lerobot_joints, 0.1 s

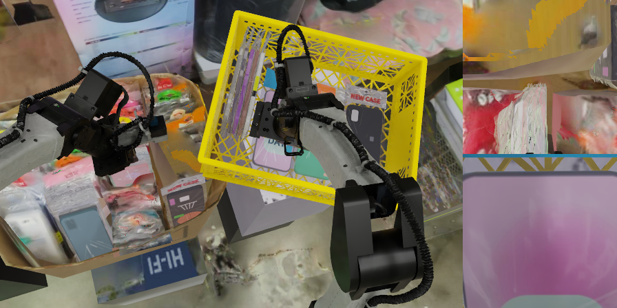R joints 8 108 69 -37 0 22, 388 -254 25, 26 4 -97, -22 -97 -10, 76. L joints -32 117 79 -37 19 41, 335 35 21, 3 -40 -92, -97 -24 7, 12. Camera 51 -79 928, 30 -8 -95, -3 -100 8
{"right_j1.pos": 8.2, "right_j2.pos": 107.9, "right_j3.pos": 69.4, "right_j4.pos": -36.7, "right_j5.pos": -0.2, "right_j6.pos": 21.9, "right_grip.pos": 81, "left_j1.pos": -32.2, "left_j2.pos": 117.1, "left_j3.pos": 79.5, "left_j4.pos": -37.5, "left_j5.pos": 18.8, "left_j6.pos": 40.7, "left_grip.pos": 13}

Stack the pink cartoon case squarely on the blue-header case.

{"right_j1.pos": 8.4, "right_j2.pos": 107.8, "right_j3.pos": 69.3, "right_j4.pos": -36.2, "right_j5.pos": -0.2, "right_j6.pos": 22.1, "right_grip.pos": 70, "left_j1.pos": -32.1, "left_j2.pos": 117.7, "left_j3.pos": 79.0, "left_j4.pos": -37.2, "left_j5.pos": 18.9, "left_j6.pos": 40.7, "left_grip.pos": 12}
